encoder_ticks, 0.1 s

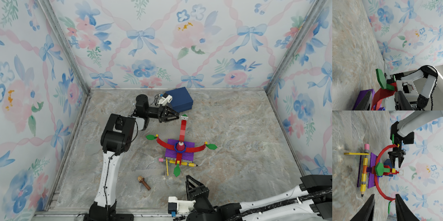R joints 97 77 33 -2 68 -42, 122 -12 147, 89 37 -27, 29 2 96, 30. L joints -14 141 88 55 86 -77, 452 20 118, -17 -99 1, -25 5 97, 38. Camera -119 70 881, 62 0 -78, 0 -100 0
3153,2923,2424,2030,2824,1574,30,1889,3649,3045,2677,3029,1176,38

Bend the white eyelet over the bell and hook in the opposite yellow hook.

3142,2979,2428,2131,2846,1557,30,1889,3649,3045,2677,3029,1176,38
